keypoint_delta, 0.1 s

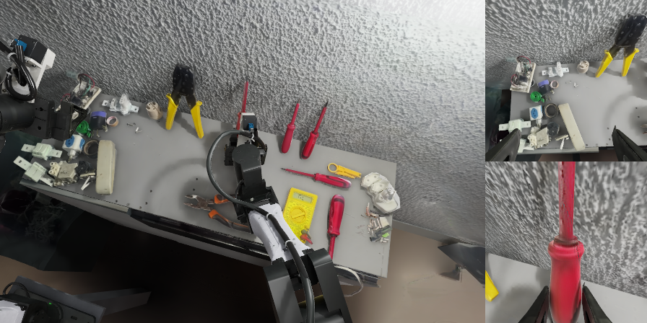R -3 701 352, -11 35 93, 99 12 7, 31. L -342 480 295, 15 79 59, 95 6 -32, 88. Camera 750, 0 93 36, 100 0 0

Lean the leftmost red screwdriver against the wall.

R501499502532504503471497499 L500500500505500499496500501
